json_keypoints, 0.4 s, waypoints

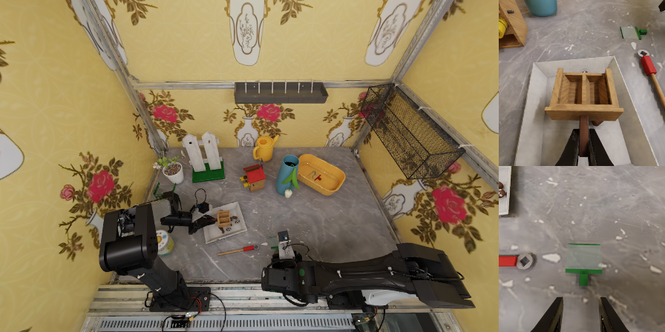R 133 -54 59, 66 11 -75, 16 -99 0, 33. L 267 222 54, 15 -83 -53, -98 -17 0, 8. Camera -59 61 802, 64 0 -77, -1 -100 -1
{"right": {"points": [53.8, -66.9, 148.4, 128.4, -27.9, 58.8, 137.0, -80.3, 58.9]}, "left": {"points": [249.3, 321.7, 118.2, 253.2, 219.5, 54.0, 280.5, 224.3, 54.0]}}

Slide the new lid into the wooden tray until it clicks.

{"right": {"points": [63.3, -68.6, 137.9, 143.6, -32.0, 52.2, 150.7, -85.1, 53.0]}, "left": {"points": [250.6, 319.7, 118.2, 259.0, 213.0, 63.1, 278.7, 216.6, 62.7]}}
